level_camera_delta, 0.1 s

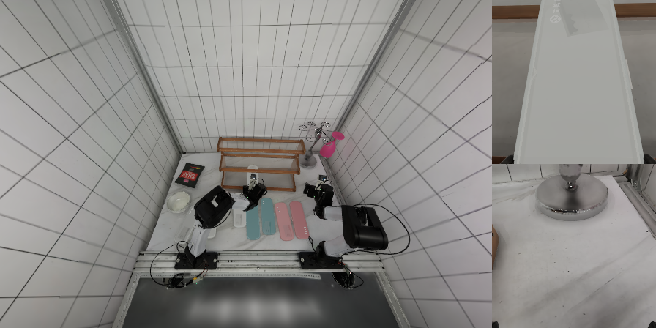R 419 799 509, 17 41 90, 98 1 -19, 93. L 41 847 530, 3 54 84, 100 1 -4, 72. Camera 889, 0 76 65, 100 0 0

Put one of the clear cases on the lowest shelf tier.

R500500500 L502509497498502500515
